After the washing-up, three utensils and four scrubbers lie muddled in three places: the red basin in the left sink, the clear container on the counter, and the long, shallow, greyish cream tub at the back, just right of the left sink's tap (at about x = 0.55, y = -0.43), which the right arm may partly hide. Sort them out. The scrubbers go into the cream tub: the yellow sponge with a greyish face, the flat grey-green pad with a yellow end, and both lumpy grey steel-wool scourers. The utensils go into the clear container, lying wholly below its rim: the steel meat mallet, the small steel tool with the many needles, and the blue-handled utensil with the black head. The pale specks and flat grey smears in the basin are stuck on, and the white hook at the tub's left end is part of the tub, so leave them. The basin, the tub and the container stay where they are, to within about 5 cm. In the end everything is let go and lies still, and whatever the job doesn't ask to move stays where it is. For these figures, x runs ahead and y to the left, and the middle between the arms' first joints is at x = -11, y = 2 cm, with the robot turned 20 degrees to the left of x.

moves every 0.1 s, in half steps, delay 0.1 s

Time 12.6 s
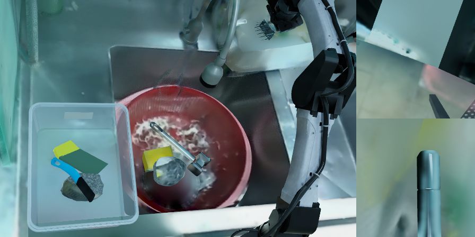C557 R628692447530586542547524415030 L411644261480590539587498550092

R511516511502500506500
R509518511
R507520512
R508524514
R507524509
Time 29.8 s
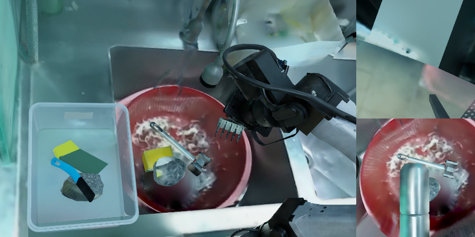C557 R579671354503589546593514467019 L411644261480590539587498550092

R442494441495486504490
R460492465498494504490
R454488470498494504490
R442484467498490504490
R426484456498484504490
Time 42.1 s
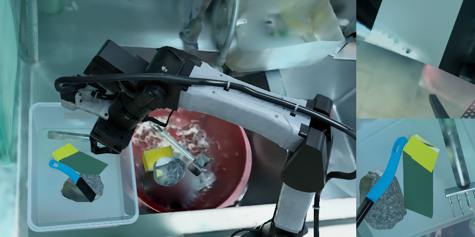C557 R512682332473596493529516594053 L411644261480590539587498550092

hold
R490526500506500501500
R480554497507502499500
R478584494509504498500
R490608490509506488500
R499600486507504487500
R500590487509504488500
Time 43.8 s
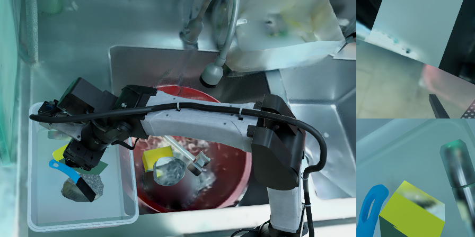C557 R501707333469595501532510594053 L411644261480590539587498550092

R514542489504500492500
R516540488503500490500
R516534488503500490500
R516528488502500493500
R516524488502500493500
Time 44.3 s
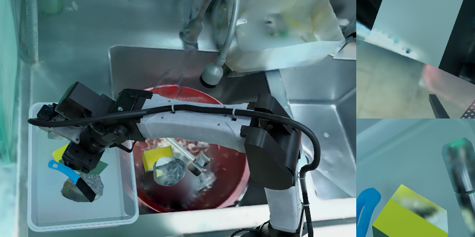C557 R501710333470595501533509594053 L411644261480590539587498550092

R516522488502498493500
R516522488502498493500
R511516489504498495500
R508510494
R506506498
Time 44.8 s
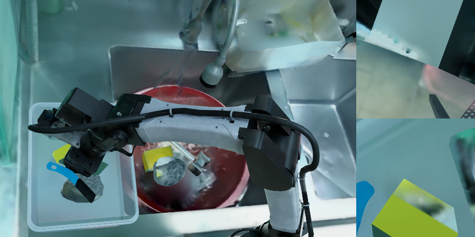C557 R502712332471596502532507594053 L411644261480590539587498550092

R506504501
hold
hold
R500498500500500500495
R500498500500500500495
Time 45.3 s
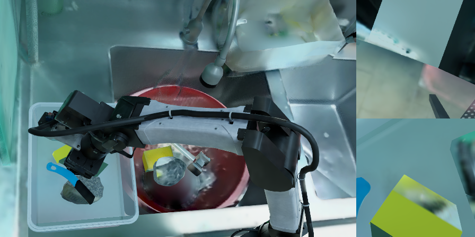C557 R503713332472596503532506594052 L411644261480590539587498550092

R500498500500500500494
R500498500498500501494
R499498498498500501494
R499498498498500501494
R500498500500500500494
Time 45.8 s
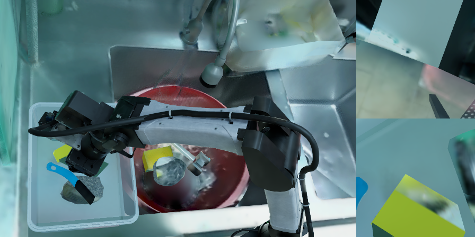C557 R503713332473596503532506594042 L411644261480590539587498550092

R500498500498500501494
R499498498498500501494
R499498498498500501494
R499498498498500501494
R499498498498500501494
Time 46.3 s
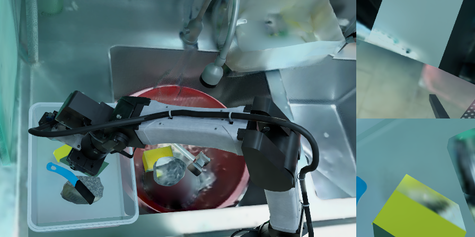C557 R503713332473596504532506594033 L411644261480590539587498550092

R498498497498500501495
R499498498498500501495
R499478498498502501507
R500458500
R497428500
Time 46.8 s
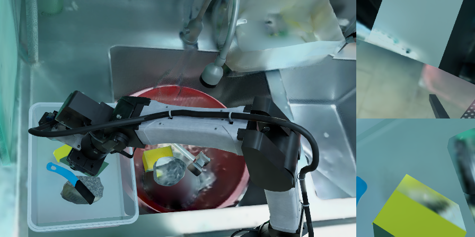C557 R503713332474596503533506594033 L411644261480590539587498550092

R488398504
R475380510504500512500
R465372514508500517500
R465382514509500518500
R471400512508500517500
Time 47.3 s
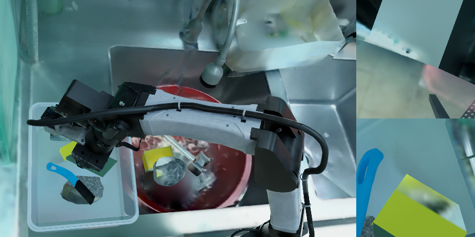C557 R506703330480598500533507594033 L411644261480590539587498550092

R479424512507500515500
R480438510507502515500
R482446509507500512500
R482446509507500512500
R480446510508500514500
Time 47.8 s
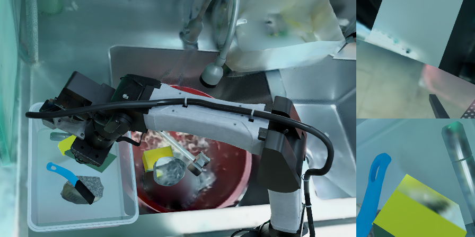C557 R505699331479598500533507594033 L411644261480590539587498550092

R480448510508500514500
R485454509507500512500
R492470509506502508500
R496488505
hold
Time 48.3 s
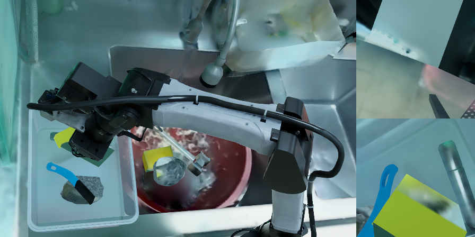C557 R503692332473596502533507594033 L411644261480590539587498550092

R500504503
R500504503
R498504501
R498504501
R500504500
